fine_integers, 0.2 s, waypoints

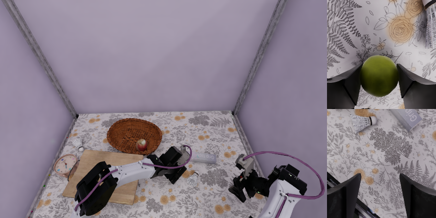R 191 -363 162, 58 50 -64, 65 -76 -2, 69. L 298 -108 24, 33 -44 -84, -80 -60 0, 57. Camera -75 -62 885, 71 0 -71, -2 -100 -1
19125,-36324,16166,-24458,-8850,-11316,6883,29830,-10835,2417,24917,-12533,7406,5749

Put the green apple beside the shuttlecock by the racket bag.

19131,-36333,16182,-24459,-8872,-11319,6834,30002,-10706,2438,24986,-12423,7445,7622
